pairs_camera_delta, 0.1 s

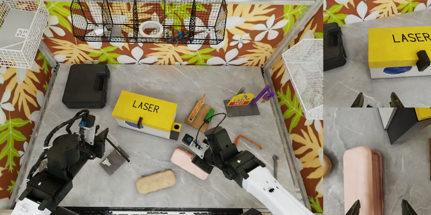R 134 177 730, -36 11 93, 54 -78 30, 51. L -207 77 660, 27 -51 81, 95 29 -13, 32. Camera 834, 1 -46 -89

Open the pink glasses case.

R: position x=+3 y=+1 z=+7 rotation rx=-13.5 ry=-8.8 rz=+1.5 grip=-7 | L: position x=+0 y=+0 z=+0 rotation rx=-0.1 ry=-0.1 rz=+0.0 grip=-1
